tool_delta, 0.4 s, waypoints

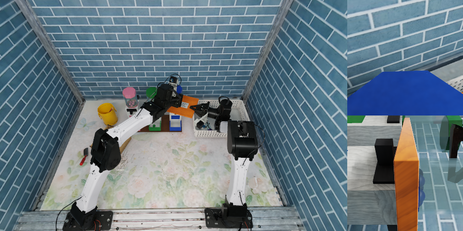R 104 703 640, -94 0 35, 0 -100 -1, 6. L 11 633 676, 35 36 86, 92 1 -38, 65. Camera 867, 0 77 64, 100 0 0

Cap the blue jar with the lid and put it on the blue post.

R501501465500497502494 L499500501500501499476
